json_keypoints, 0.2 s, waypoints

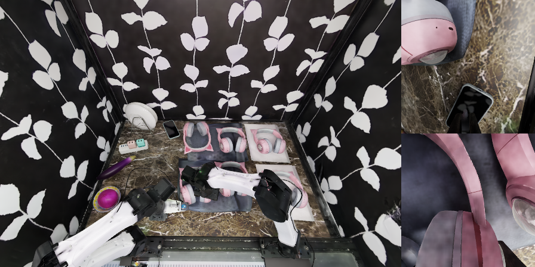R 214 10 51, 14 -12 -98, -25 -96 8, 57. L 137 199 102, 26 -12 -96, -96 1 -26, 10. Camera -109 58 897, 64 -1 -77, 0 -100 2
{"right": {"points": [197.1, 24.1, 169.3, 224.1, 47.5, 48.4, 204.6, -27.1, 54.3]}, "left": {"points": [106.0, 213.9, 216.9, 122.7, 199.2, 98.1, 151.9, 198.8, 106.1]}}

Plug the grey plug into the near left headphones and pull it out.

{"right": {"points": [197.4, 18.1, 224.8, 219.9, 25.0, 105.7, 210.8, -10.9, 107.7]}, "left": {"points": [88.0, 200.3, 234.8, 123.9, 179.4, 121.8, 142.4, 178.9, 129.5]}}
